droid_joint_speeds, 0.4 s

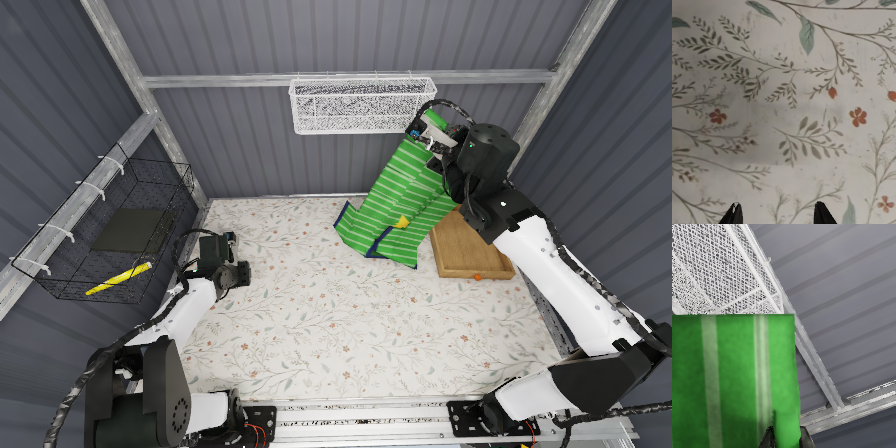R joints 24 91 99 -8 30 -63, 469 -190 469, 99 -10 0, -5 -46 89, 12. L joints 5 82 48 -21 1 1, 356 338 89, 57 4 -82, 8 -100 1, 37. Camera -54 60 794, 64 -1 -77, -2 -100 -1

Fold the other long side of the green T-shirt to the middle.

[-0.19, 0.45, 0.55, 0.29, -0.28, -0.24, 1.00, 0.00, 0.00, 0.00, 0.00, 0.00, 0.00, 0.60]
